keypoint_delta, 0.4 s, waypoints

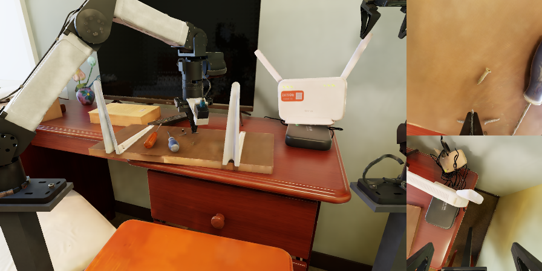R 463 -21 676, 1 89 45, 100 0 -3, 95. L -31 233 688, 0 100 1, -97 1 -25, 2. Camera 289, 0 35 94, 100 1 0

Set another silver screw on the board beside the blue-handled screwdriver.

R500500500 L496480498507499487485500504
